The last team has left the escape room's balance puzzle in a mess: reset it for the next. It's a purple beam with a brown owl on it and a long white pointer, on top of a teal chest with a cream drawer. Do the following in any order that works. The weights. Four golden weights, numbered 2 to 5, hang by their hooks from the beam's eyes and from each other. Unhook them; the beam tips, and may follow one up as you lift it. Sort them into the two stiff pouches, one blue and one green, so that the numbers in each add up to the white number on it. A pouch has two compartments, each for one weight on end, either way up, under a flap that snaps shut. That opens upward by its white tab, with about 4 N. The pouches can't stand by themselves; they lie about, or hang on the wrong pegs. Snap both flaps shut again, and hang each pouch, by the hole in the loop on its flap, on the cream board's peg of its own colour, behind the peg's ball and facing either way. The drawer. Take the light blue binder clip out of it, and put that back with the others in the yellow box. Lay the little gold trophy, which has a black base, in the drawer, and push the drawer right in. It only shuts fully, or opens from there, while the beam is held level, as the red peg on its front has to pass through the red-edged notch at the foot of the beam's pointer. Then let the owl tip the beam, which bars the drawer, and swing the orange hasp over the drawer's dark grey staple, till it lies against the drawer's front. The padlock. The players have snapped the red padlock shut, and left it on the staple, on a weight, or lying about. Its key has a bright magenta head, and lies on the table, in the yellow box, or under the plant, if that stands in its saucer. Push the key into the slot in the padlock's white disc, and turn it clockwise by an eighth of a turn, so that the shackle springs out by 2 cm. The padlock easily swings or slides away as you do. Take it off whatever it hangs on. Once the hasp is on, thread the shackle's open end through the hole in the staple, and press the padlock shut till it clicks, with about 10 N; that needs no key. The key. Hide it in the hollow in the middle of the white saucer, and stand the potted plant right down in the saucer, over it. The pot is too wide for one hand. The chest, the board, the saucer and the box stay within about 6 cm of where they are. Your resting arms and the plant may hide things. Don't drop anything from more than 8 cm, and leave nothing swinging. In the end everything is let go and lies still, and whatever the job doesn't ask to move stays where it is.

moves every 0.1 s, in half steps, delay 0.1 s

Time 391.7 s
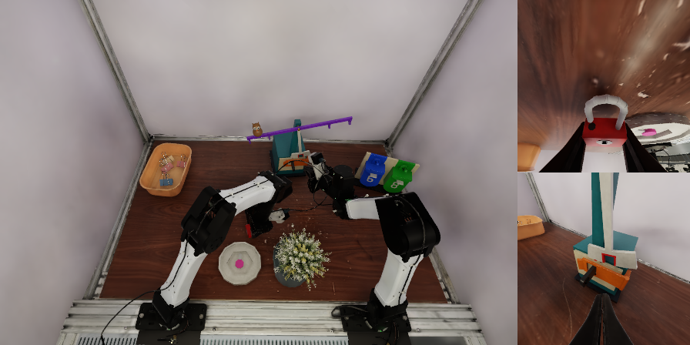C552 R547695411452532582584490553000 L497717355474596491531500405044

L505468504504500495490
L503478503
L500490500
hold
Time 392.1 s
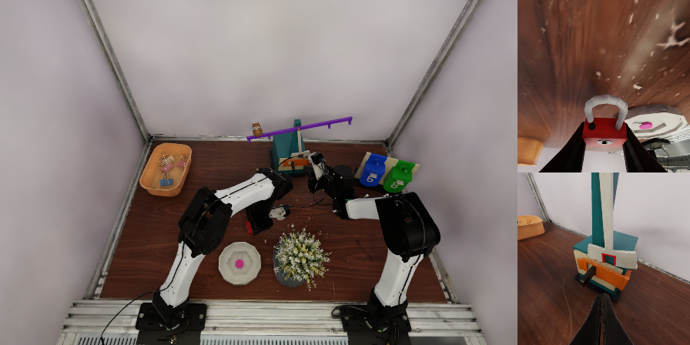C552 R547695411452532582584490553000 L497712356477597493531501405044

L499504502
L501504503
L501504503
L502504501
L502506501
L502506501
L502506501
L502506501
L502506501
L502506501
L502504501
L502504501
L500506500
L500506500
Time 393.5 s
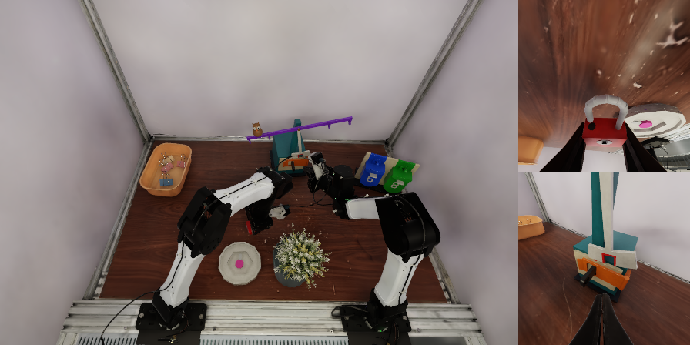C552 R547695411452532582584490553000 L497711356477597494532501405044

L500506500
L499506497
hold
hold
hold
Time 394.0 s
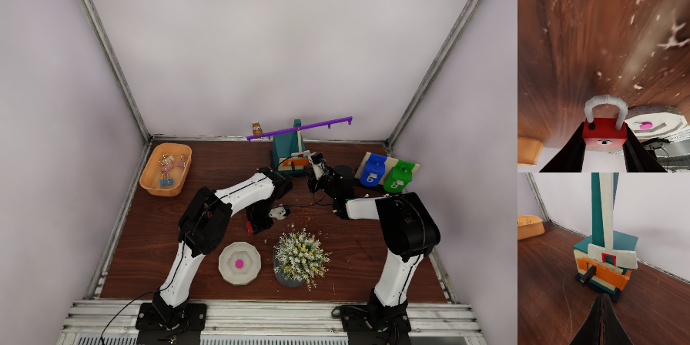C552 R547695411452532582584490553000 L497712356477597493532501405044

hold
R516510483491510505514
R531518465483518510507
R549524446476530516500
R557514443475536520500
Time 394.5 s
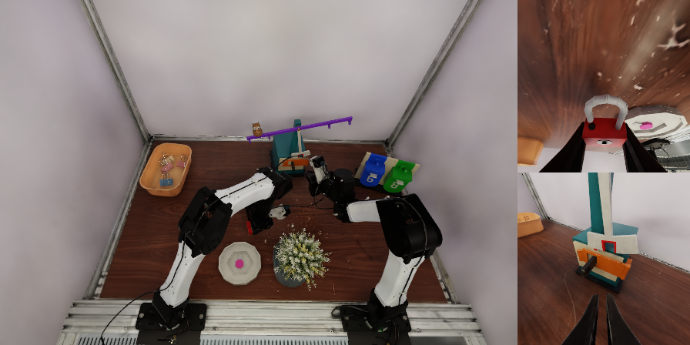C552 R550699406456538581587496549005 L497712356477597494532501405044

R545502464483530515500
R548506465481532516507
R553518459478534517507
R545518464480528513500
